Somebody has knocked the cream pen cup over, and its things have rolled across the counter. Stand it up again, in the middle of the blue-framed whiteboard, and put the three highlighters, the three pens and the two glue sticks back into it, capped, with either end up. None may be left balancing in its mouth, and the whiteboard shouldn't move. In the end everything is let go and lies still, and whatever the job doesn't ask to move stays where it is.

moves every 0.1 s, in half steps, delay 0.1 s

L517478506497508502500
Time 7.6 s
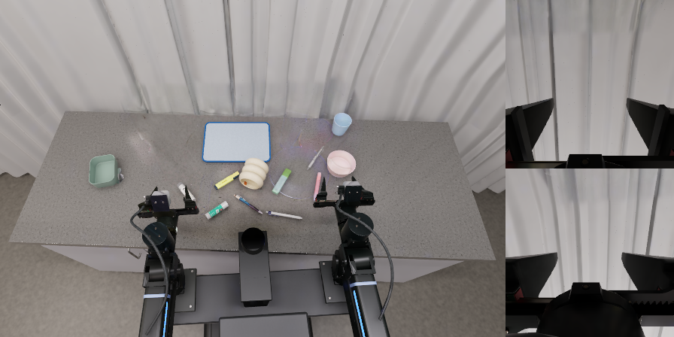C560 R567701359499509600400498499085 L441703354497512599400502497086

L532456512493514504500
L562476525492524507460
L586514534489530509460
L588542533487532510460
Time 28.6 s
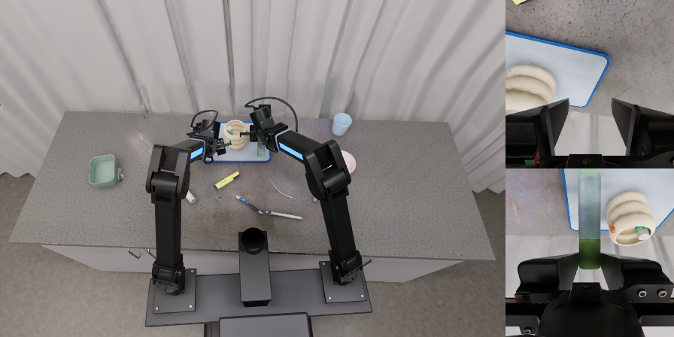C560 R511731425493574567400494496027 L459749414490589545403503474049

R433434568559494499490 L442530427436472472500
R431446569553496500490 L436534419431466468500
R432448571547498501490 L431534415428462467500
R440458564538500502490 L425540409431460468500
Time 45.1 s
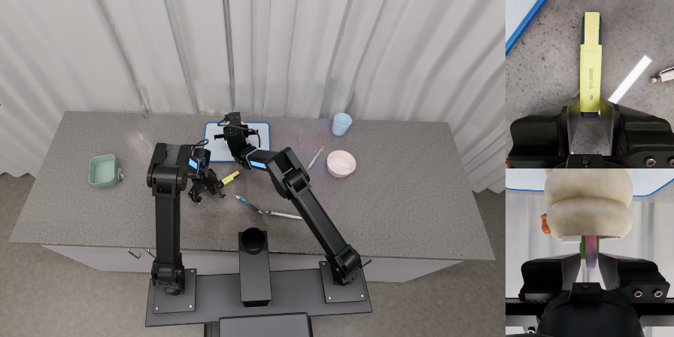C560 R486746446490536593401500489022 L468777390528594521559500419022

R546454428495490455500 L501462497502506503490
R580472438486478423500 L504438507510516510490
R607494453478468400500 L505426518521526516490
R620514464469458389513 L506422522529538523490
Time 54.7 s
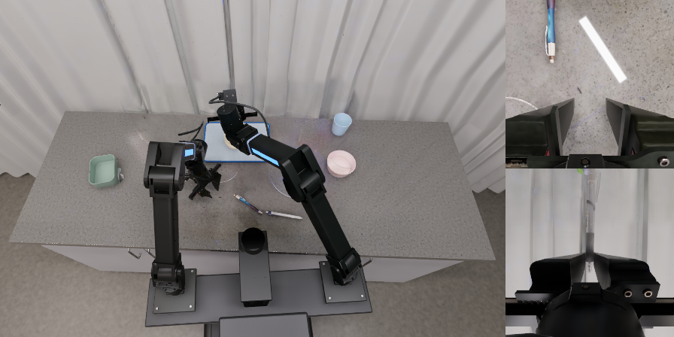C560 R484711440491538592401501490010 L465766375527594480440501420036

R493474504507500505491
R492474502507498505491
R492478502505498504491
R494484501
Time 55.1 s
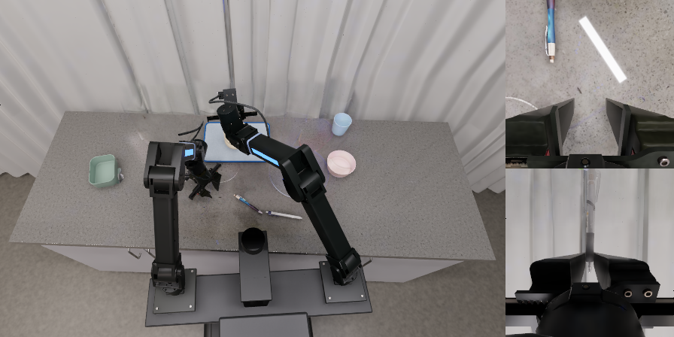C560 R484710441491536593401500490010 L465766375527594480440500420036

R496490500
R497496499
hold
hold
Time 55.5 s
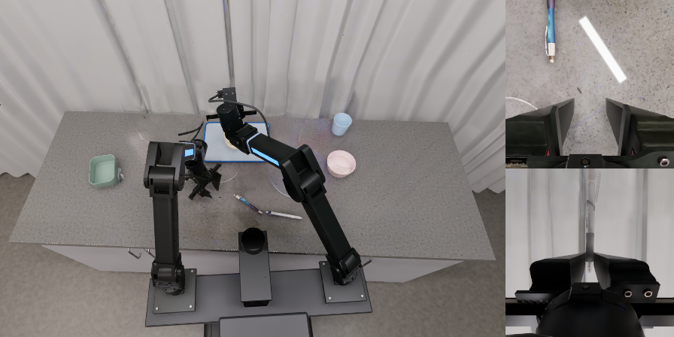C560 R483708441490535593401500489010 L465766375527594480440500420036

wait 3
R500516500
R500534500
R500560500
R500578500
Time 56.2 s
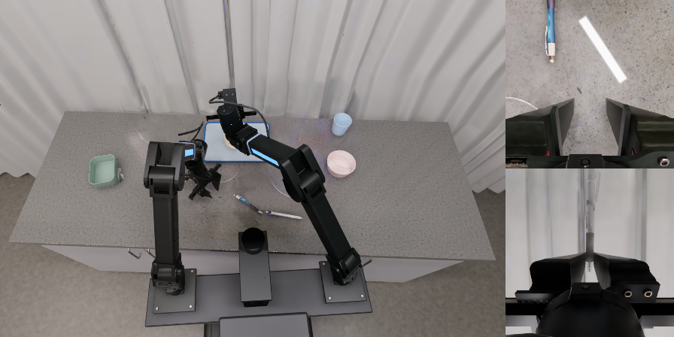C560 R483710441489534593401499489010 L465766375527594480440500420036

R500582500
R501574502
R501568506
R503566510
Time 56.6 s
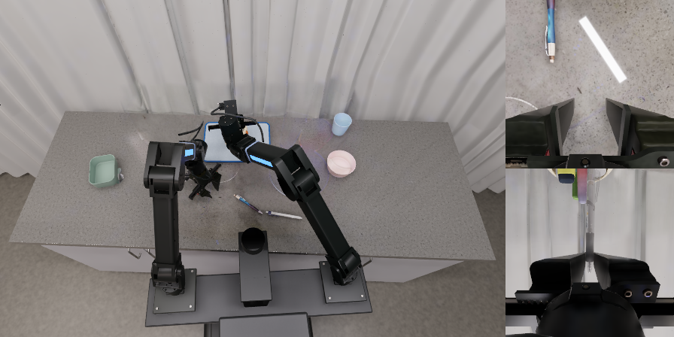C560 R483724441489535593401499489010 L465766375527594480440500420036

R505566513497502499491
R507562517495502498491
R508556518
R509554516
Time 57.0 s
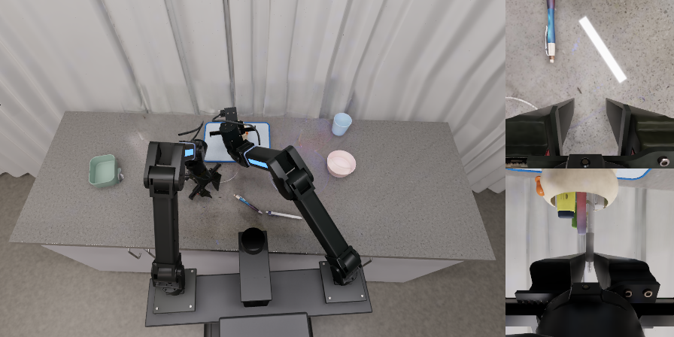C560 R483736443490537593401500489010 L465766375527594480440500420036

R506548510
R504538507
R503520505
R502508503
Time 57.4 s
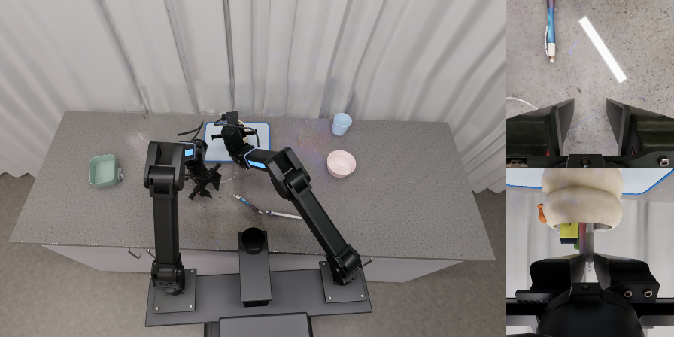C560 R484743444490538592401500489010 L465766375527594480440500420036

R504504502498500501514
R504504502498500501508
R504506502
R504506502
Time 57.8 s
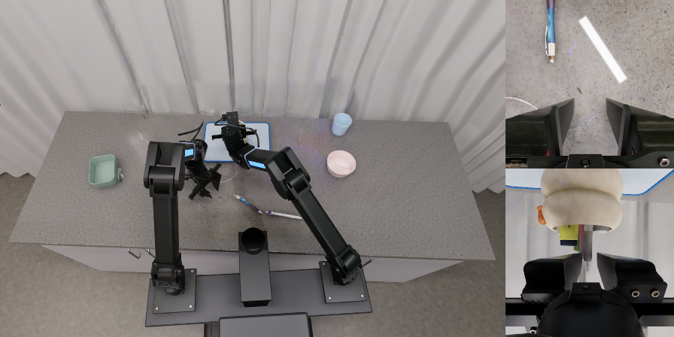C560 R484743445489538592401500489018 L465766375527594480440500420036

R503506501
R502506499
R504496482
R504486466
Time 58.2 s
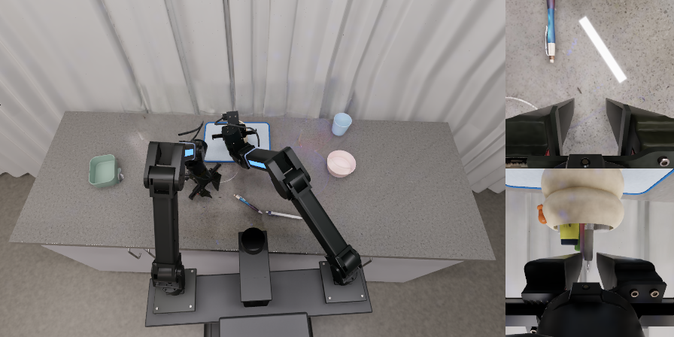C560 R484744444490538592401500489018 L465766375527594480440500420036

R517472440495504507500
R520460417489506518500
R543476402475516533500
R562496394461522545500
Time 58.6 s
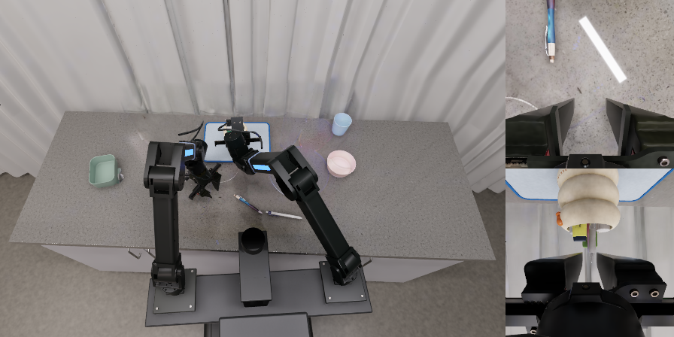C560 R488740431490544589401493492018 L465766375527594480440500420036

R573520390448532555517 L522494502
R579526393441540559517 L542488501
R581530392436552562509 L565486505
R581534392432560562500 L575486506
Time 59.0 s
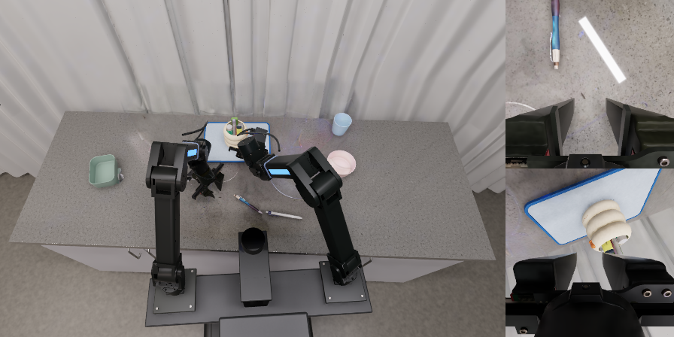C560 R502742410488567573410462520033 L470765375527594480440500420036

R581536392431568560500 L574492504
R583538391430572558500 L571500503
R581538392429576554500 L552514503
R580538395430578551500 L538524502
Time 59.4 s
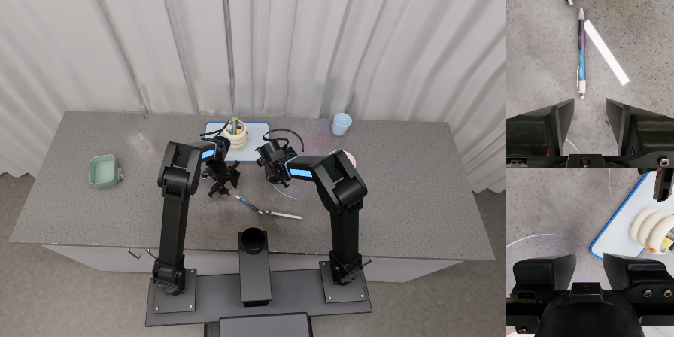C560 R520749388482590540455456578034 L485763375527594480439501421036

R582540394433578545500 L518518504
R582540394435576539500 L509508504
R576542399446562531500 L503504505
R573544406457550522500 L503504505
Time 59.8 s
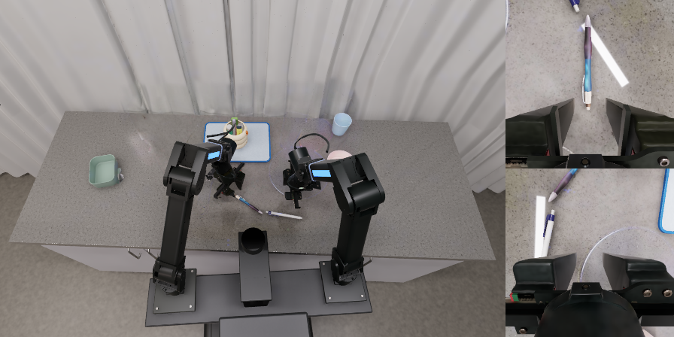C560 R534756371472595516502484599034 L487765375527594479440500420036

R553540431475528512500 L503504505
R534534455490512506500 L502504503
R515518478
R505506488
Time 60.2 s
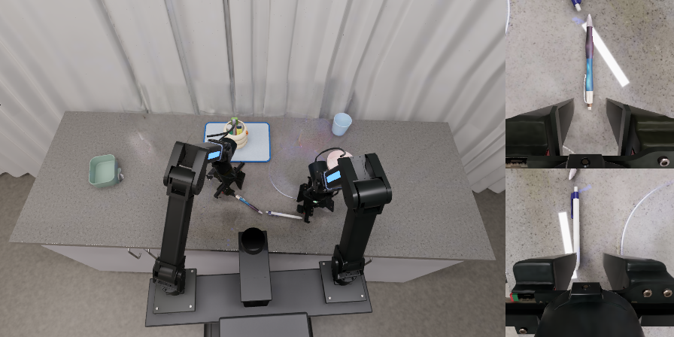C560 R543764360466594507521500598034 L488765376527594480440500420036

R502500495
R501500490
R503500489
R503500489
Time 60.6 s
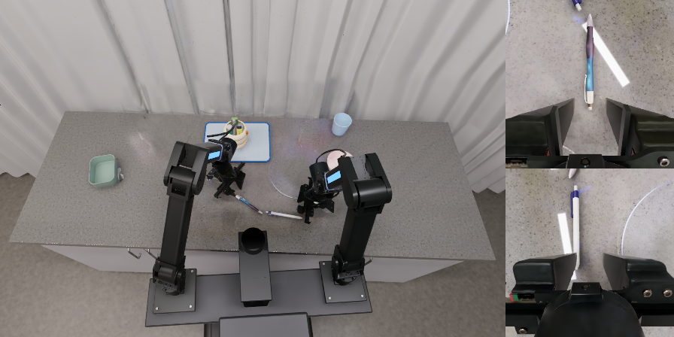C560 R543764360466594508521499598034 L488766376527594480440500420036

R502500492
R502500495
hold
hold
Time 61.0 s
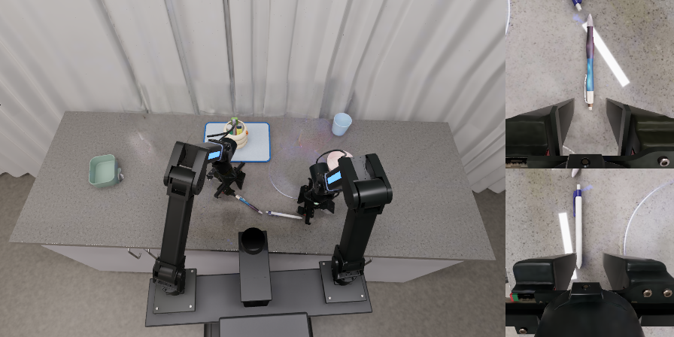C560 R543764359466594507521500598034 L488766376527594480440500420036

hold
hold
R501520486 L500520500
R503540469 L500540500
R503554473 L500548500
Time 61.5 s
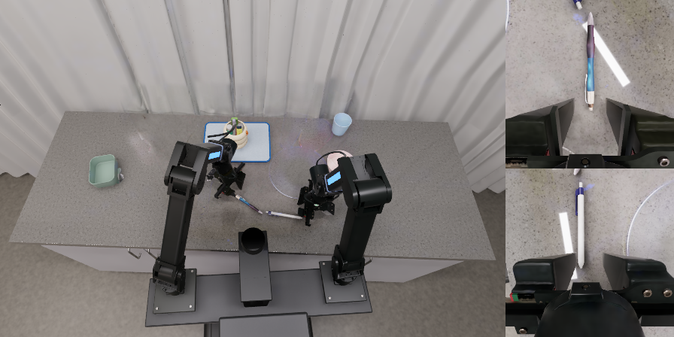C560 R544766357466594507521500598034 L488768376527594480440500420036

R501558490 L500544500
R498546504 L500534500
R498532505 L501526502
R498516505503500501466 L501514502499500498464
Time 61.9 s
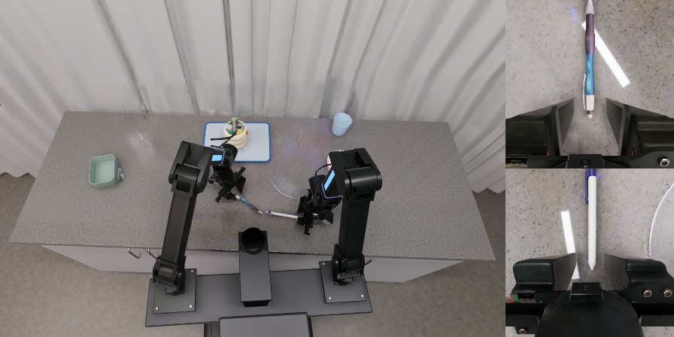C560 R544776353466594506521501598034 L488776376527594480440500420036

R499506503502500499466 L498504501499500498464
R500502504502500499481 L498500501500500500480
R501502502502500499492 L498500501500500500488
R501502502500500500492 L497500499500500500488
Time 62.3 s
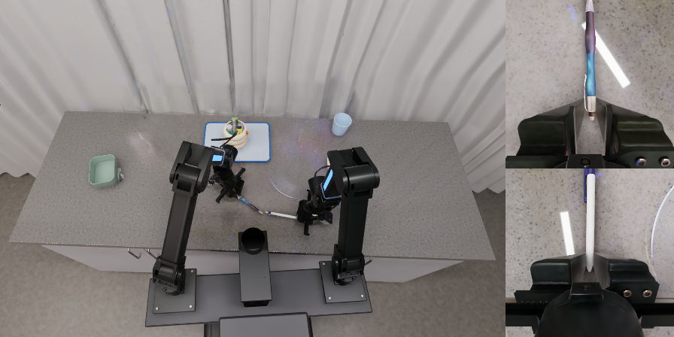C560 R544777354466594507520500598009 L488777376528594479440500420013

R501502502500500500492 L497500499500500500488
L498474501502500499490
L498446501504502500490
L497408520523514503490
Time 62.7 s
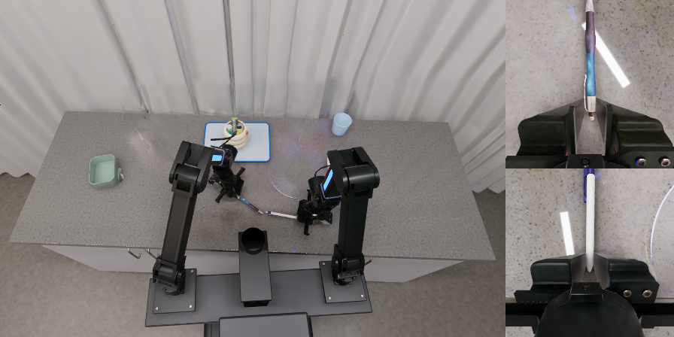C560 R544777354466594507520500598009 L488775376528594480440501420013

L497390531538524506490
L495384551557536511490
L495388565569544516490
L495392581580546524490
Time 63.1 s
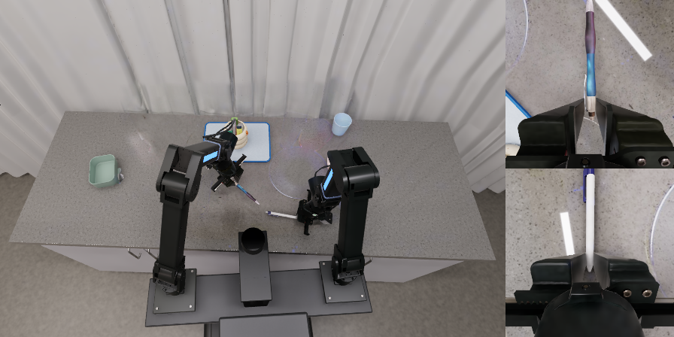C560 R544777354465594507521500598009 L487754383522598502428518433013

L495394588586544530490
L492396594587538536490
L491394602590534541490
L492394608585526544490
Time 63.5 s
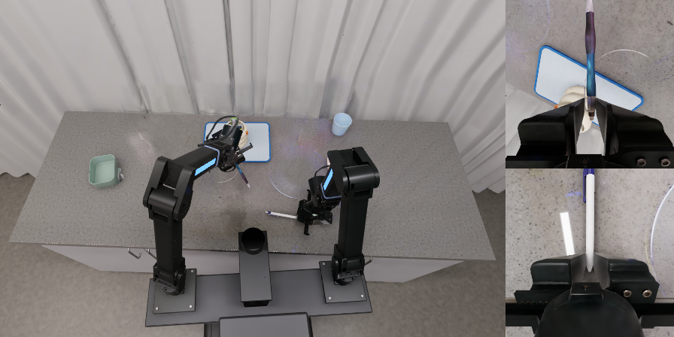C560 R544777354465594507521500598009 L486735398510587548409528469013

L493392610582518543490
L493394610574510541490
L492398612568504539490
L494412611553500532490
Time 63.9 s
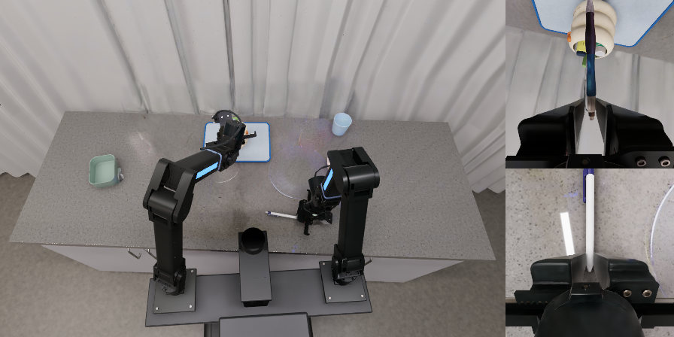C560 R544777354465594507521501598009 L484718418498556583401511489013

L491420611543496524490
L491446586526496513490
L494470563513500506490
L500484532
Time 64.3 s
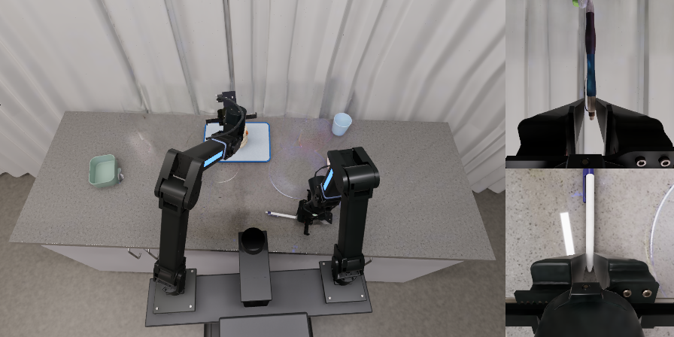C560 R544777354465594507521501598009 L483708437490536593401500489013

L502492512
L506492503
L506492503
L506492503
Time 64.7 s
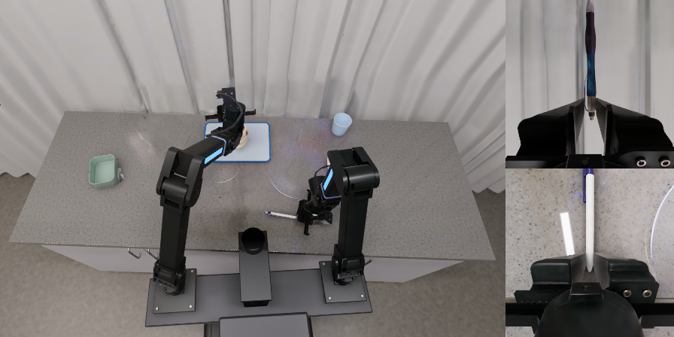C560 R544777354465594507521501598009 L482707439489535593401499489013

L506490503
L505492504
L504494502
L503496501
hold
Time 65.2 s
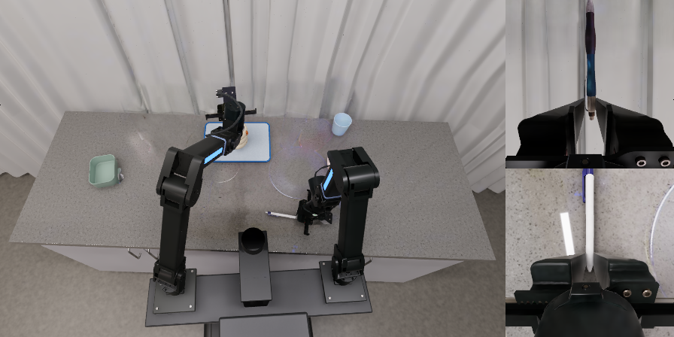C560 R544777354465594507521501598009 L483706440490534593401499490013

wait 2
L500518500
L500534500
L499562498
L499574498
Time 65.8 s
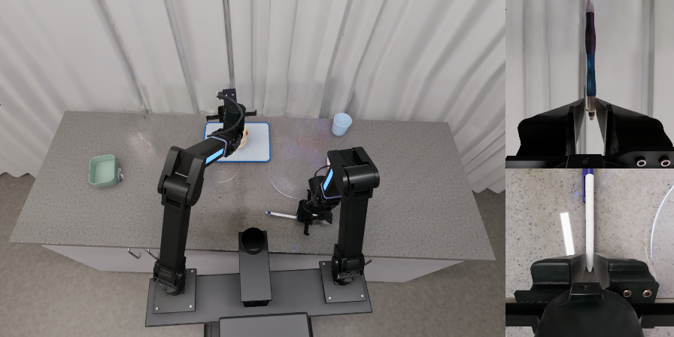C560 R544777354465594507521501598009 L483710440491534594400500490013

L499578498
L499574498
L494570501501498497490
L489568504
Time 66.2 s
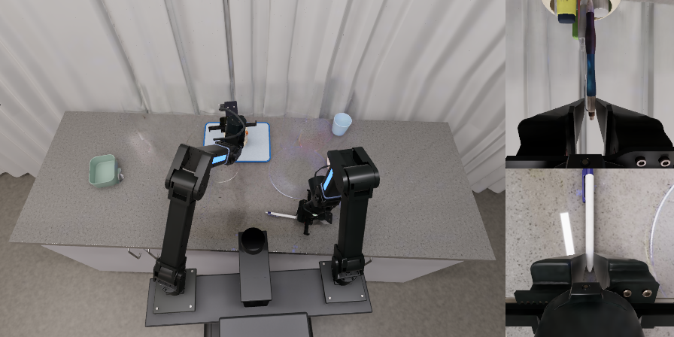C560 R544777354465594507521501598009 L483725440491535593400499490013

R501482502 L481562506500498496490
R499462503502498496492 L475558505501498493490
R492442509507492496492 L481546504501500493490
R485438513509486495492 L488538502
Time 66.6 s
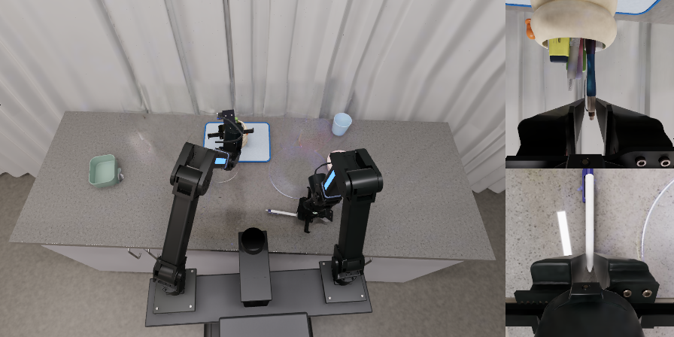C560 R544772356467594509519497598009 L480737441491535593401502490013

R476430523516478491492 L494520501
R472424532521472488492 L495510498
R465426543527464482492 L497502499500498500514
R461432549534458479492 L496502498500498500508
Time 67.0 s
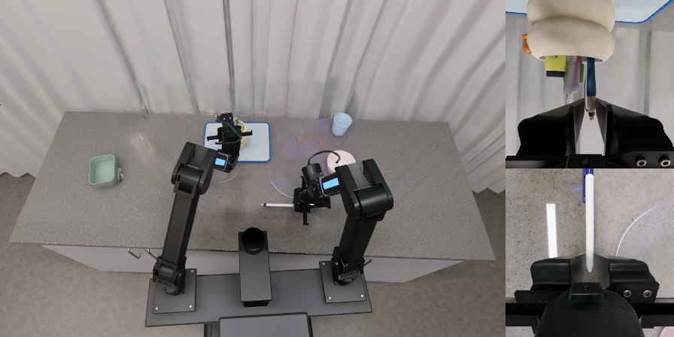C560 R539759361471594516504485599009 L480740441492535594400503491014

R457436554537454477492 L495504498
R458436560540454473492 L496504498
R458436563543454471492 L498494480
R456436564545452470492 L500486463
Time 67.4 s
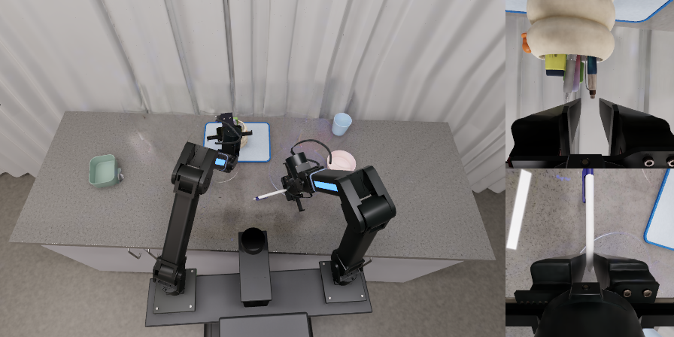C560 R530747372479593531471464589009 L479740440492535593401503490021

R456436569546452467492 L499462438498504501500
R454436572547452466492 L499446420500508500500
R452438573547454464492 L487440404498516501540
R450438574546456463492 L476444396494524501540
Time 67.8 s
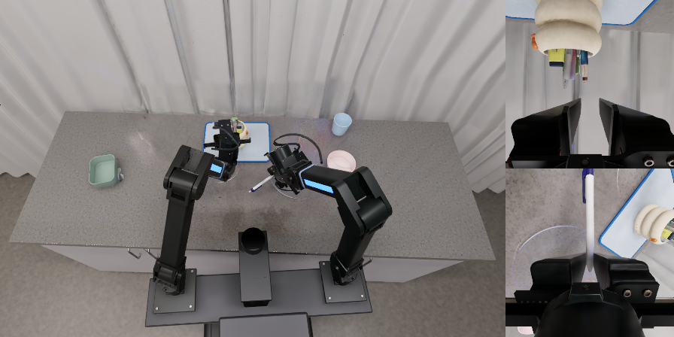C560 R522737384485585551438452562009 L478734427494537593400502493028

R449436577547460462492 L460446396493526504525
R449438577547462462492 L452448396493528504506
R449438577546464463492 L453458400494528506500
R447436576546466463492 L454460407496524505500
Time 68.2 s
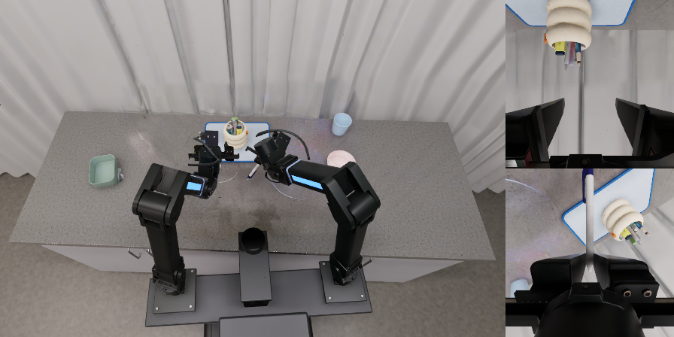C560 R511727399489570571412460527009 L468722404510541591401500510060

R447436576545472465492 L466472427497516502500
R445438577541476467492 L475480448498510501500
R445440577538478469492 L490494471498506501500
R445440577535480469492 L498498488
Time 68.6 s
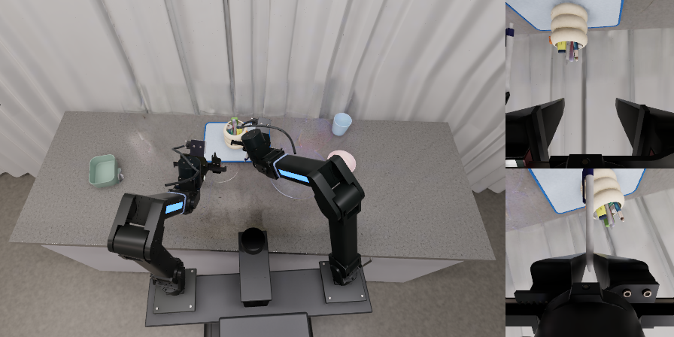C560 R503719412490555583403475505009 L463718394515542590401500516060

R445442577534484471492 L502500495
R445444577531486473492 L501498497
R450454570524490482492 L501496497
R455462562518492487492 L501496497
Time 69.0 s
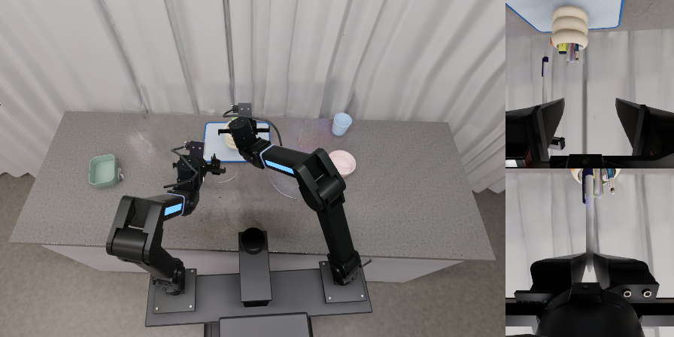C560 R492710428491540591400495492009 L462718393515542589401500517060

R462472554512496493492
R467478547509496495492
R476484534
R481488527
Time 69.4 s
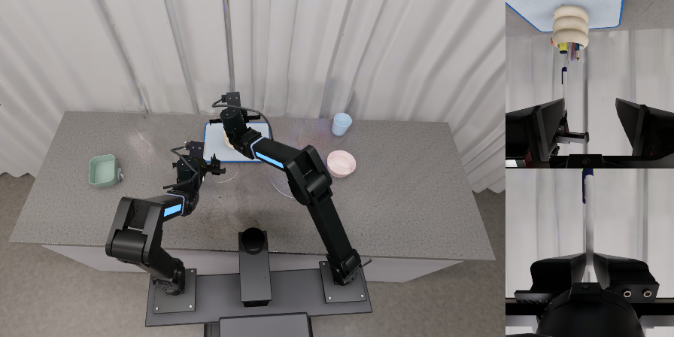C560 R486708436491535593400499490009 L462718392516542589402500517060

R487490517
R492492507
R495492503
R495490503
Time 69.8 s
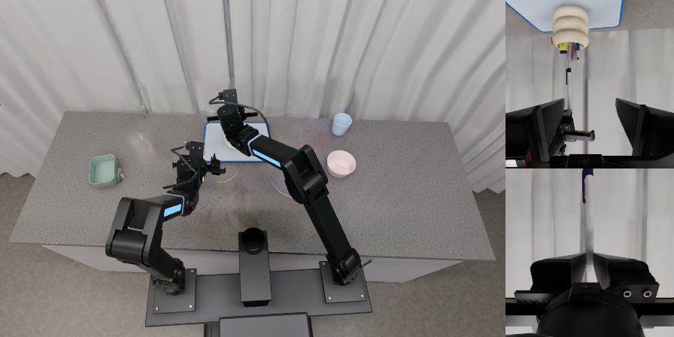C560 R484708438491535593401500490009 L462718392516542589402500518060

R496490505
R496490505
R495494503
R497496502
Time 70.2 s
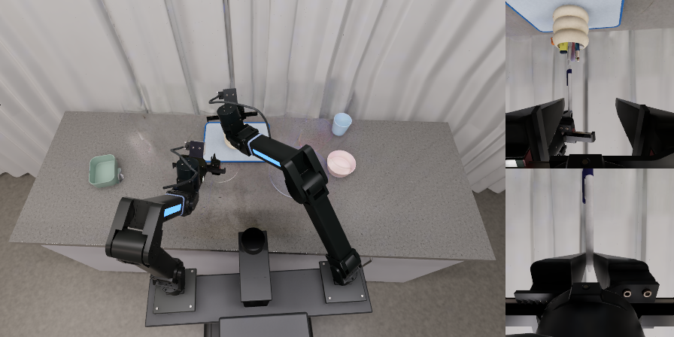C560 R484707439490535593401500489009 L462718392516542589402500518060

R498496501
hold
hold
hold
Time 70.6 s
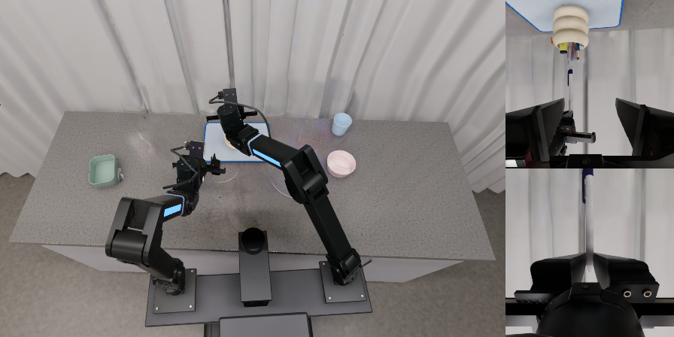C560 R484707439489535593401499489009 L462718392516542589402500518060

hold
R501518502498502501492
R503538505
R503562505
R504576502
R500578500
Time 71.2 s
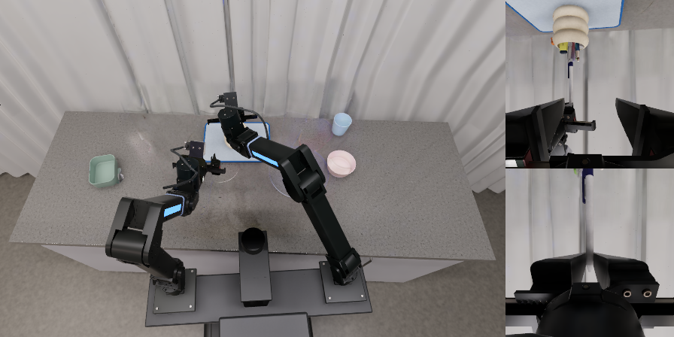C560 R484714440490535593401499489009 L462718392516542589402500518060

R499576498
R501570497
R502566496504500502492
R503562494
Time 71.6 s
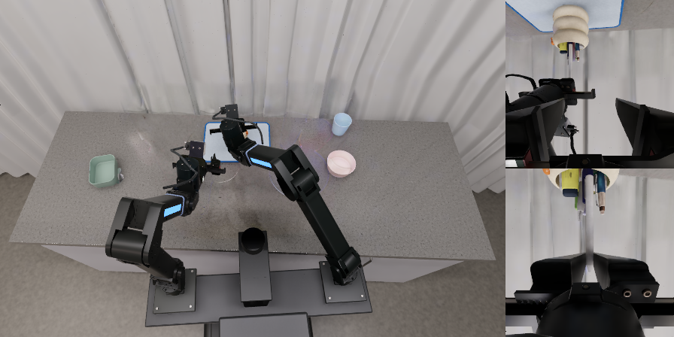C560 R484728439490535593401499489009 L462718392516542589402500518060

R503560494505500502492
R502548495
R502538496
R502518499
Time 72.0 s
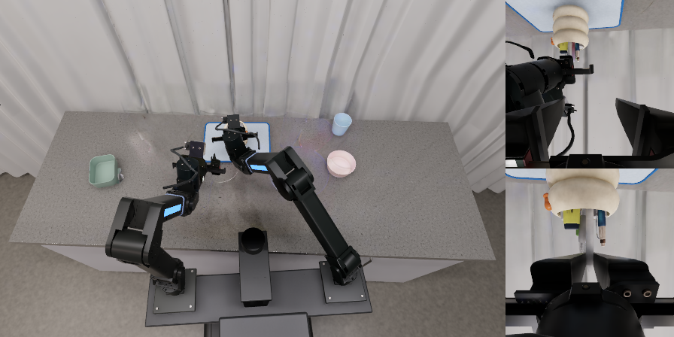C560 R484738439489532594401498489009 L462718392516542589402500518060

R502508499
R503504498500502500514
R502504499500502500508
R503506498
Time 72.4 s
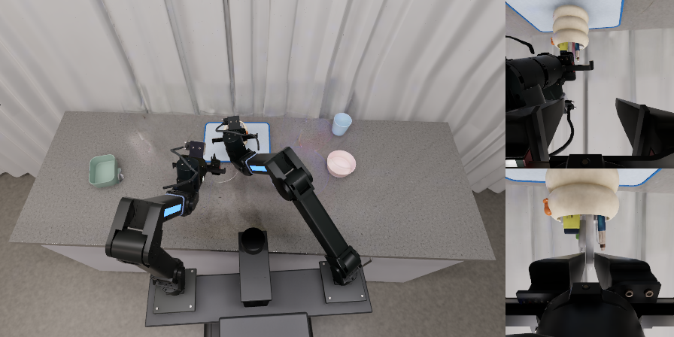C560 R484739439489532594401498489015 L462718392516542589402500518060

R503506498
R502504499
hold
R503494480
R504484463
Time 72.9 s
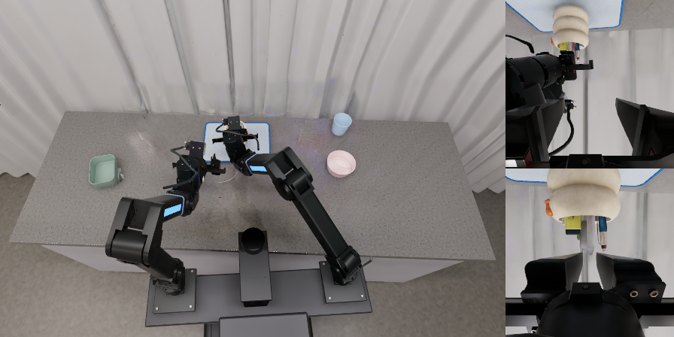C560 R485740438490532594400499490017 L462718392516542589402500518060

R509458435500496500500
R513438417499492503500
R531428409495488503540
R548430406491484500540
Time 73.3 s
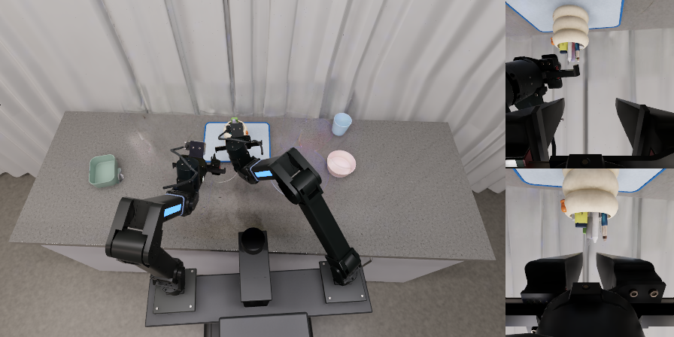C560 R489734424488535593401501487024 L462718392516542589402500518060

R559434414488484500529
R563440421487484498510
R552458441492488498500
R537470456495492498500
